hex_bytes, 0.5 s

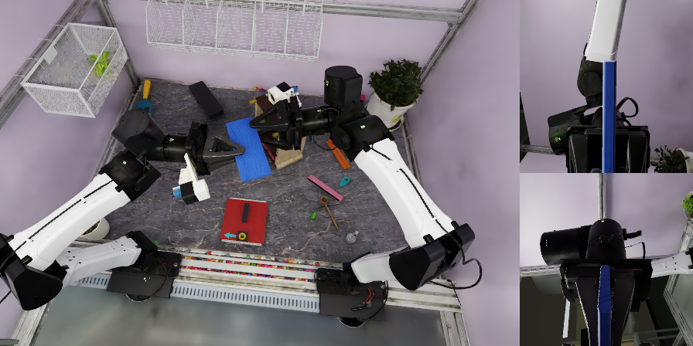R 5 463 369, -99 10 -14, 10 99 -3, 35. L -32 464 315, 99 -11 -13, 11 99 -3, 6. Camera 888, 2 87 50, 100 -2 0

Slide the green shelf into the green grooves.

87C89967C7019666C29CC7ED81A7F9800800800FFF
